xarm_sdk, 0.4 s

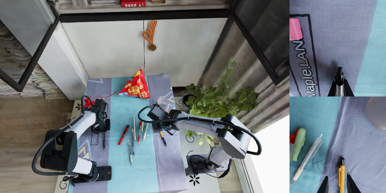R 222 -57 52, 28 15 -95, 27 -96 -7, 26. L 230 262 19, 1 -1 -100, 3 -100 1, 9. Camera -95 32 933, 51 -3 -86, -8 -100 -1
right.set_servo_cartesian([221.7, -57.3, 52.1, -175.9, -18.1, 14.6])
right.set_gripper_position(242)
left.set_servo_cartesian([230.4, 261.8, 19.4, 179.6, -0.3, 1.8])
left.set_gripper_position(87)

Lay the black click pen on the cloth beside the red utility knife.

right.set_servo_cartesian([221.0, -57.7, 50.6, -175.8, -18.0, 14.3])
right.set_gripper_position(240)
left.set_servo_cartesian([223.9, 262.8, 16.4, 180.1, -0.2, 0.4])
left.set_gripper_position(0)
